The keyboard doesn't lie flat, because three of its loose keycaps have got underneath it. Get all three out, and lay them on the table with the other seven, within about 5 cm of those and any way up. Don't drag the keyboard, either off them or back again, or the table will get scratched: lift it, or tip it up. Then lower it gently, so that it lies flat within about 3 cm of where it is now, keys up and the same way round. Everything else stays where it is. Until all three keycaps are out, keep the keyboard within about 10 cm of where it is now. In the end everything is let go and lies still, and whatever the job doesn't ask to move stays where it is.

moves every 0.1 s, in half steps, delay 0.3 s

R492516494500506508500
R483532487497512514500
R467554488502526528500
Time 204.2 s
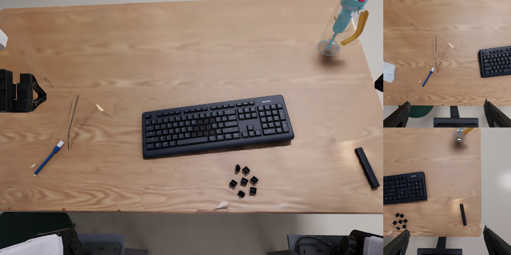C563 R587600320498588548600503499092 L410603319499590544600502498092

R452564491510538541500
R438574493513548551500
R434580494515552557500
R432584496515556559500
R434586494513558561500
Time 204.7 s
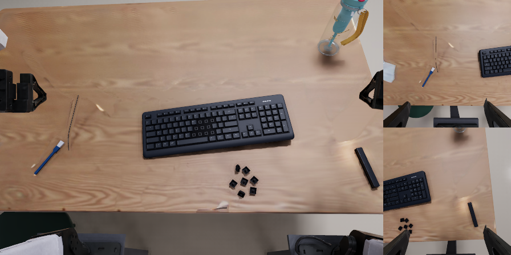C563 R583614319493586550597517484092 L410603319499590544600502498092

R436588494510560563500
R440590495510562563500
R446594493509562561500
R452598493507564558500
R460602492505566554500
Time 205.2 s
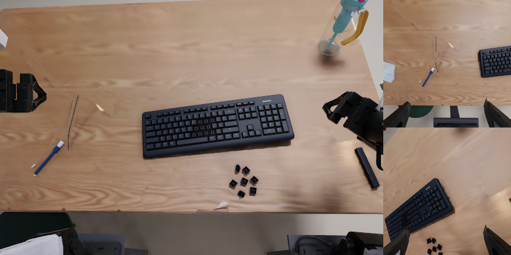C563 R570634319483574565577551462092 L410603319499590544600502498092

R464606492503570552500
R470602496507570552500
R476596503511572551500
R486570505511562547500
R495540510514554541500
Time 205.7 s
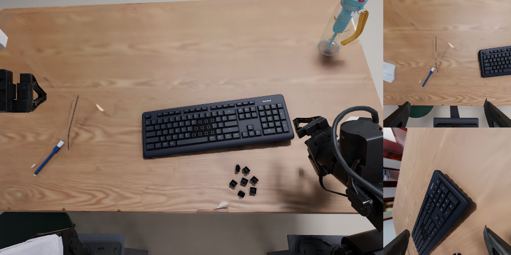C563 R556654319481559578540578451092 L410603319499590544600502498092

R509510511511540527500
R516504507503528514500
R516500503502518506500
R508498502502510502500
R504496502502506502500
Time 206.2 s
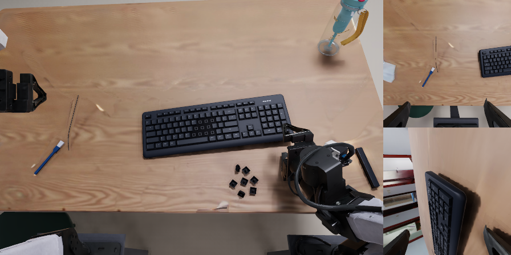C563 R552664320490551586508586450092 L410603319499590544600502498092

R502496500
hold
hold
hold
hold
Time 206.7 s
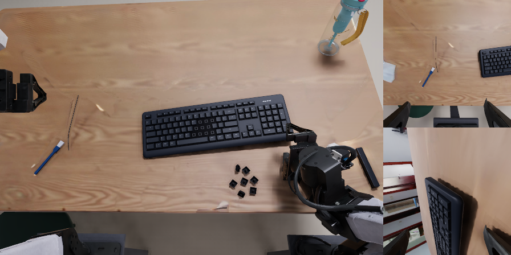C563 R553664320492550586505586450092 L410603319499590544600502498092

hold
hold
R498508504500500498500
R498518506498500496500
R495526512498500496500
R493524518502500496500
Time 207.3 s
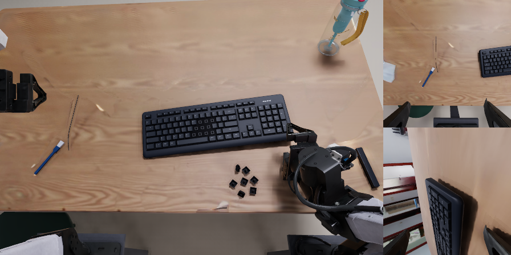C563 R553664321492549587504587451092 L410603319499590544600502498092

R493518522506498496500
R495516522506498494500
R497512524506498494500
R499510526506500494500
R498504530506500494500
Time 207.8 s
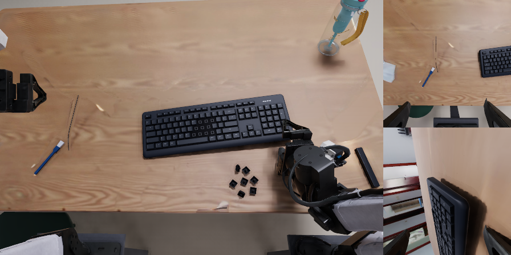C563 R550666325492544589503590456092 L410603319499590544600502498092

R498500534506500496500
R500498536506500496500
R498496536506498496500
R496496532
R494496528
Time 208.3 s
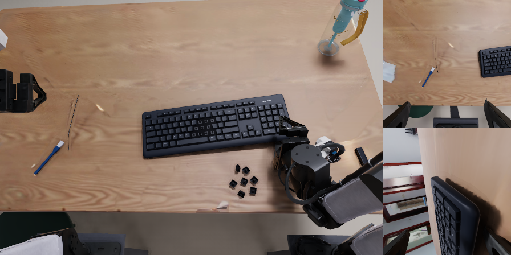C563 R550667329492539592502592461092 L410603319499590544600502498092

R493496522
R493496518
R493498516
R493498516
R493498516
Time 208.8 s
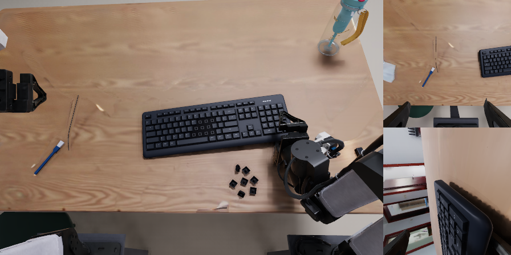C563 R550666331493538592503593463092 L410603319499590544600502498092

R493500510
R496502506
hold
hold
hold
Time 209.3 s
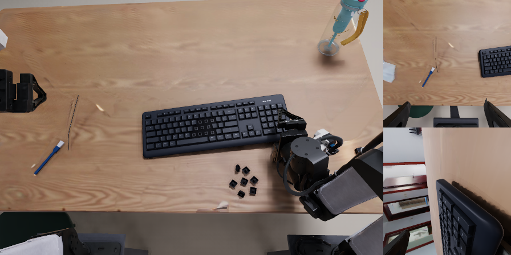C563 R549666333492537592504593463092 L410603319499590544600502498092

hold
hold
R502498500502502502460 L500500500500500500460
R502498498502502502460 L500500500500500500460
R502492498502502502460 L500500500500500500467
R500486498504502502460 L500500500500500500485
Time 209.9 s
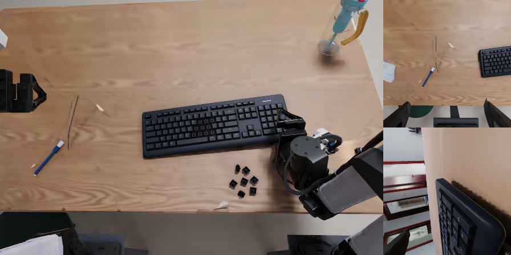C563 R549667333491538592505592462072 L410603319499590544600502498071

R500482498504502504471 L500500500500500500493
R500476500508502504490
R500474500506502502495
R500470502506500504495
R498460506504502504495
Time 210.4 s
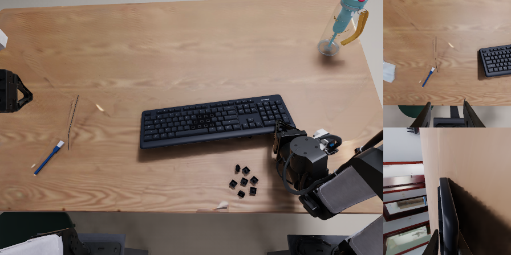C563 R549667333492539592505592462018 L410603319499590544600502498038

R495454512504500504505
R493448516500500502500 L500500498
R493446520498500502500 L500502496498500500500
R491442522498500502500 L521516487498502498500
R491444524498500502500 L539528480500504498500
